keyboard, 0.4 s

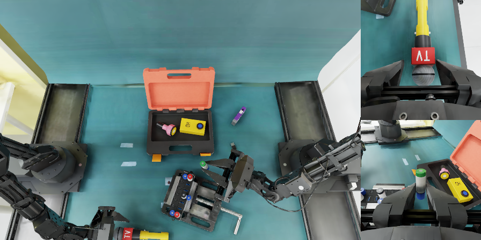R 69 703 167, -84 33 43, 41 -11 90, 15. L -202 848 -20, 63 77 -2, -6 3 -100, 61. Camera 873, -2 91 42, 100 2 0

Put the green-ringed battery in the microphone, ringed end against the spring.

R> x15 L> d6 f8
